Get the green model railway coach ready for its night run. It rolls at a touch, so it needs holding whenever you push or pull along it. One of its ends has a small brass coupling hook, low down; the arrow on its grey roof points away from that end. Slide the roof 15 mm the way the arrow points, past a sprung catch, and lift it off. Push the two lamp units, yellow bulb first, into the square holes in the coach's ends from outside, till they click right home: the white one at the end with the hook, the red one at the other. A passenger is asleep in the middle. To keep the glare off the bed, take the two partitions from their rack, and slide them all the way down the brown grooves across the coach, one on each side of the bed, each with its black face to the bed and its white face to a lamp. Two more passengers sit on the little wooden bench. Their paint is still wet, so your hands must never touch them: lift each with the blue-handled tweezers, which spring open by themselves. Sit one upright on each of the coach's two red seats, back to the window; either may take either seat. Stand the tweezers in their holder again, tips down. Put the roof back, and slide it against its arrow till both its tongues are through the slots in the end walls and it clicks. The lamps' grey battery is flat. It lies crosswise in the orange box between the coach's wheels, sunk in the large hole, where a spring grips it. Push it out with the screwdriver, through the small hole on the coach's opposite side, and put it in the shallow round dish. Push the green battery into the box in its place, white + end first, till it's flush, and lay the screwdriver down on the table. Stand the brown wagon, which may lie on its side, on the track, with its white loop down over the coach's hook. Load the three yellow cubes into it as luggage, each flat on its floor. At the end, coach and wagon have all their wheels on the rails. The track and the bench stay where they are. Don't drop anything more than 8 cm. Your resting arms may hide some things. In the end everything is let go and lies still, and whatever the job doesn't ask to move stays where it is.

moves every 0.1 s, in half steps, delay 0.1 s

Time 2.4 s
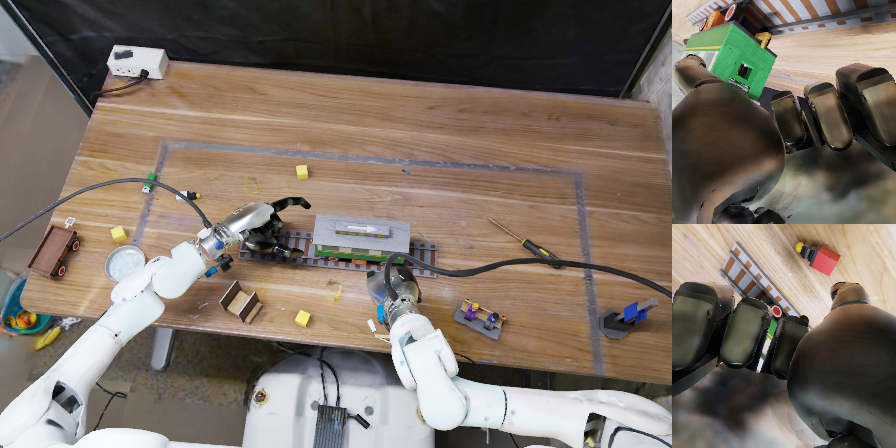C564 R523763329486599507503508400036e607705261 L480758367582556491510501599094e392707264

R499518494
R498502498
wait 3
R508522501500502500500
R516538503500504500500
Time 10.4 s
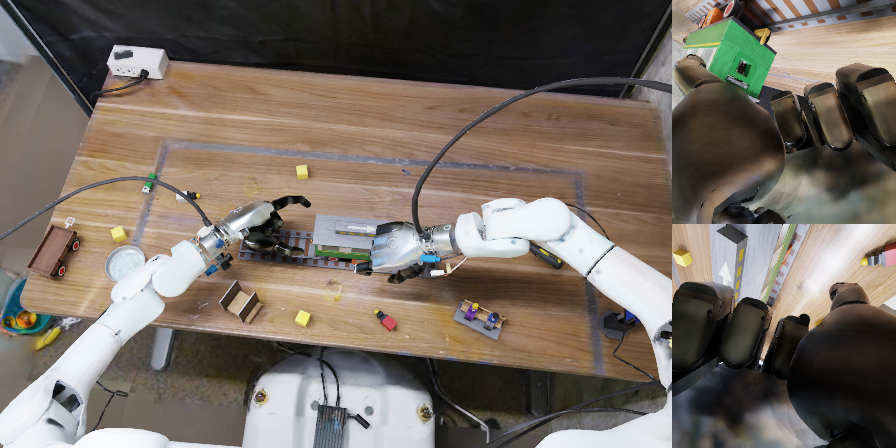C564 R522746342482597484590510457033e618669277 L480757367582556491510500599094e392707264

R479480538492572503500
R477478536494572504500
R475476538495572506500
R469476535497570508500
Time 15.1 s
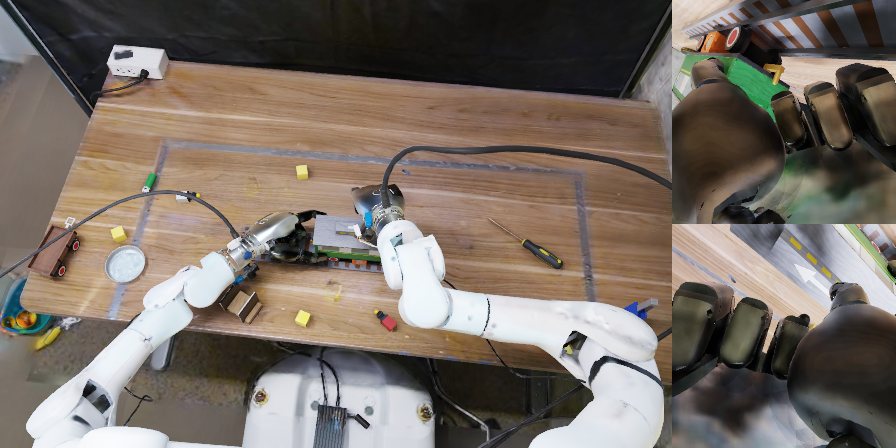C564 R512742365467594513491510401033e599691288 L492767366582556492510499600064e400714266

R506522496
R506514501
R504514502
R506516501e498522480
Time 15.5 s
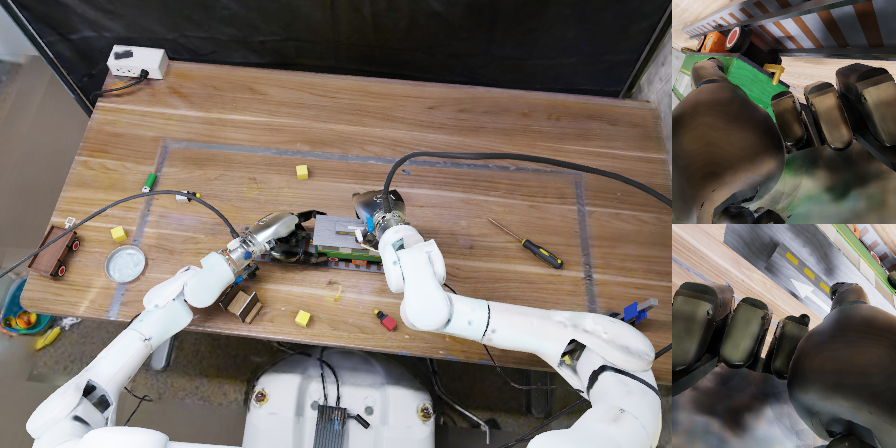C564 R512746365467594512492510401033e599695285 L492767366582556492510499600064e400714266

R506516501e498526478
R506520499
R502516498
R500506500
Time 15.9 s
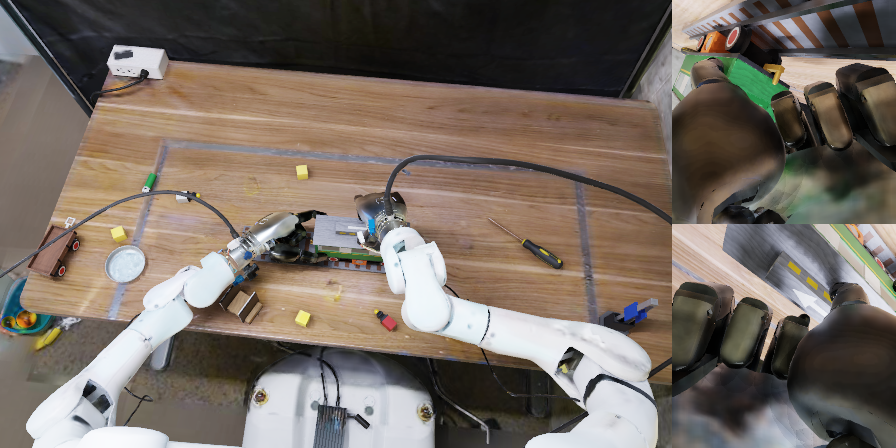C564 R514749365467594512491509401033e599698282 L492767366582556492510499600064e400714266

hold
R500500500502500500474
R500500500502500500474
R500500500502500500491
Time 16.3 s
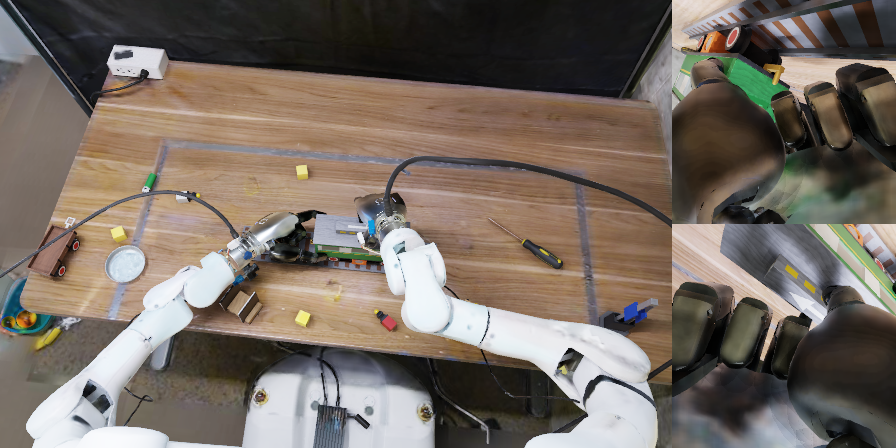C564 R513749365467594512492510401019e599698282 L492767366583556492510499600064e400714266

R502498502502500500494
R500498502500500500494
R500498502500500500494
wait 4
R508500499
R516500499
R514500501
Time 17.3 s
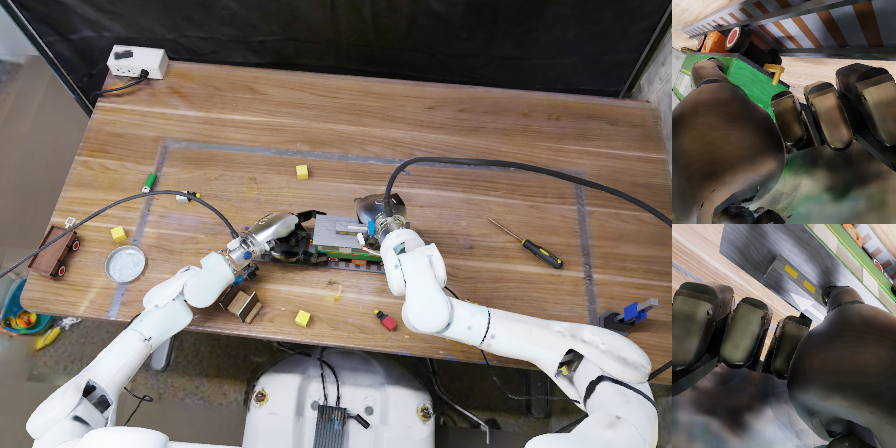C564 R514749365467594512492510401018e599698282 L492767366583556492510499600064e400714266

R514500501
R518500500
R520500500e510508481
R518500500e508510479
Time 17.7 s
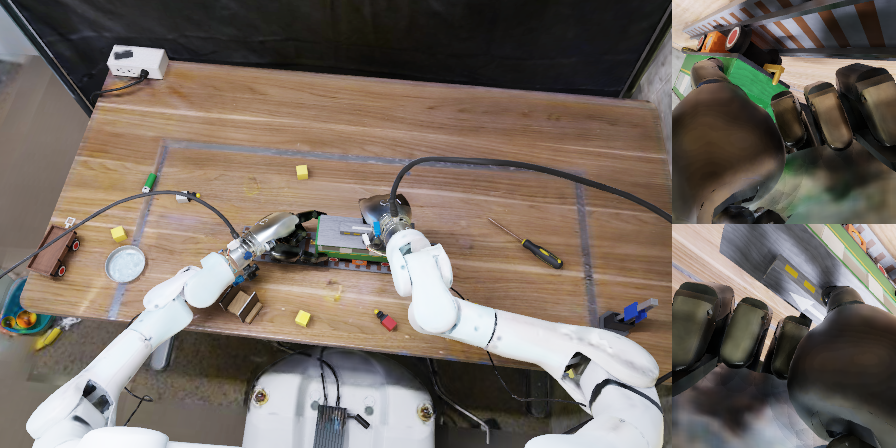C564 R516749365467594512492510401018e601698280 L492767366583556492510499600064e400714266

R516500501
R516500501
R510500501
R506500501
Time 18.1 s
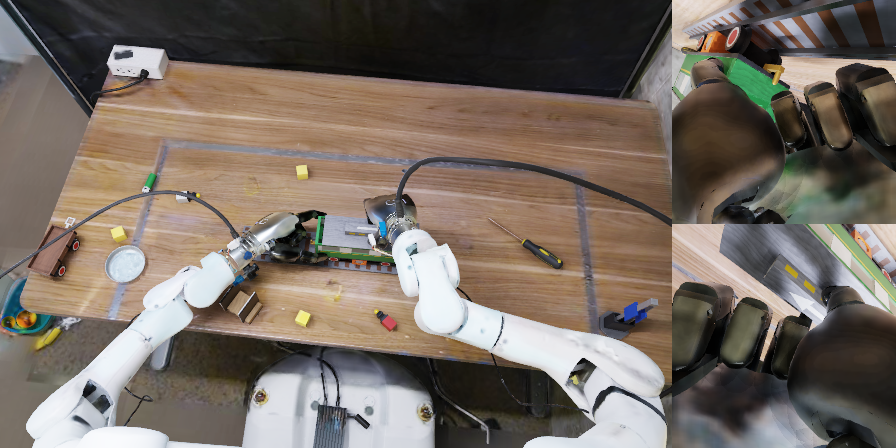C564 R518749364467594512492510401018e602698278 L492767366583556492510499600064e400714266

hold
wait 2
R502482500
R500466500
R501452508
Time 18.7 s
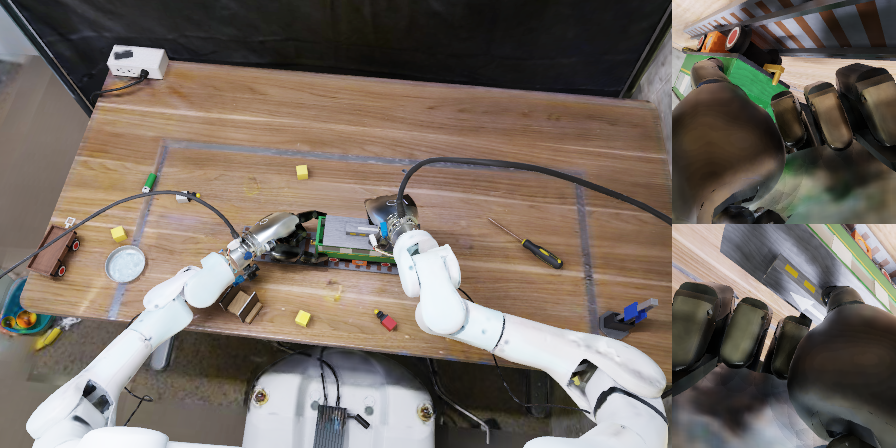C564 R519747364467594512492509401018e603697278 L492767366583556492510499599064e400714266

R503448514
R511466539
R524486564
R543500599500500500490
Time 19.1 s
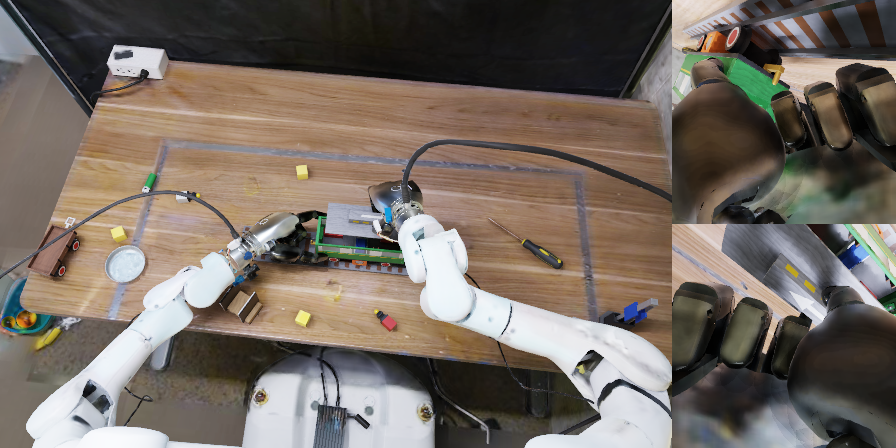C564 R522741371467594512492509401018e603694281 L492767366583556492510499599064e400714266

R550504618498500500490
R545518607
R533532585
R512576545
